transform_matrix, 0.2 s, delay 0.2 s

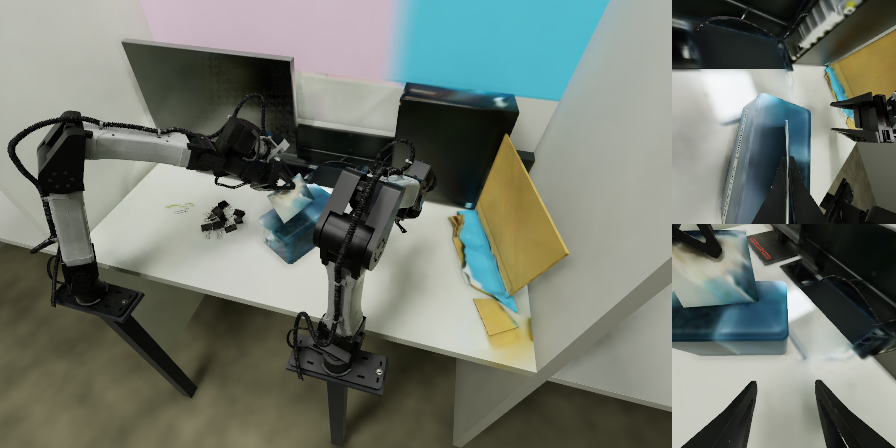R 357 -275 114, 40 66 -64, 86 -51 2, 59. L 362 -83 151, 39 -67 -63, -33 -74 59, 2. Camera -280 -387 767, 65 18 -74, 26 -96 0
right matrix: 0.310 0.862 0.401 0.357 0.555 -0.507 0.659 -0.275 0.772 0.018 -0.636 0.114; gripper: 0.059
left matrix: 0.861 -0.329 0.389 0.362 0.022 -0.739 -0.673 -0.083 0.509 0.588 -0.629 0.151; gripper: 0.002

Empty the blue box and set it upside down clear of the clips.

right matrix: 0.329 0.868 0.373 0.352 0.559 -0.497 0.664 -0.274 0.762 -0.010 -0.648 0.113; gripper: 0.060
left matrix: 0.915 -0.259 0.310 0.352 0.138 -0.521 -0.842 -0.100 0.380 0.813 -0.441 0.150; gripper: 0.000
